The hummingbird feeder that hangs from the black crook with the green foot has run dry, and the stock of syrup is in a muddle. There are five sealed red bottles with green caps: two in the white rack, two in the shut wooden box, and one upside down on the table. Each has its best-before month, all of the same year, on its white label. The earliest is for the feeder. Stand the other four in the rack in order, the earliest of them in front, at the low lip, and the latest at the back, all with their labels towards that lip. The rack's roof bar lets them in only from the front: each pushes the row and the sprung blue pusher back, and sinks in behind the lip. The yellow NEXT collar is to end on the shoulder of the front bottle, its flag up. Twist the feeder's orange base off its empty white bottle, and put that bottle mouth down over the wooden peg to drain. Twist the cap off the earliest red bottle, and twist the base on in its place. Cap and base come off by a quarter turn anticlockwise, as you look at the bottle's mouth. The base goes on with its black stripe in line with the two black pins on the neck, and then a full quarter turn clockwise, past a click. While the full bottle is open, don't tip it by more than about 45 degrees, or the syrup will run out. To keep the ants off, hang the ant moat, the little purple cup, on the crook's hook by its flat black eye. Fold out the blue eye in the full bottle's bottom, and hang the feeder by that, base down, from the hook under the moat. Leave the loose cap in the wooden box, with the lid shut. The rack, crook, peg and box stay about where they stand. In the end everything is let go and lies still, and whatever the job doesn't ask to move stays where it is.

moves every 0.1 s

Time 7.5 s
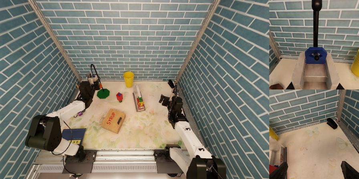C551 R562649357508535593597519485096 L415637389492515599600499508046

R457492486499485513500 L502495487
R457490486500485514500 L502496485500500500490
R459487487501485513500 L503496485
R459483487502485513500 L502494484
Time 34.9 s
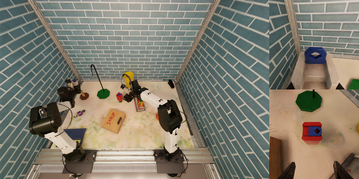C551 R478670369440572535552501585069 L366656394490514598599500510046

R484494506504498506500
R486493505503498505500
R488490505504498505500
R489489504503498505500
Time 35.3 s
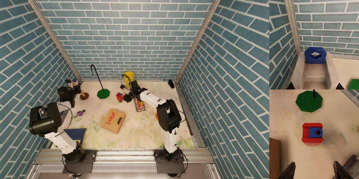C551 R477671369440571535552501586069 L366656394490514598599500510046

R489489504503498505500
R489490504503498505500
R490490504503498504500
R493492504503499503500
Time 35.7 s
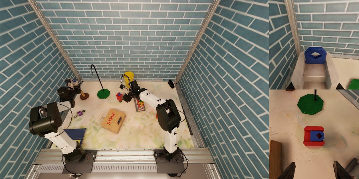C551 R476670369437570535551502586069 L366656394490514598599500510046

R496493503502500502500
R498494503
R500496501
R500498501
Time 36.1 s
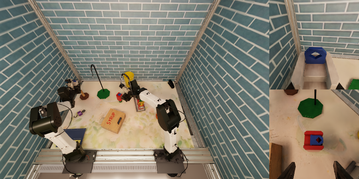C551 R474668371436567537550501586069 L366656394490514598599500510046

hold
hold
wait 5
R493512504 L500501500500500500523
R484523508 L500501500500500500523
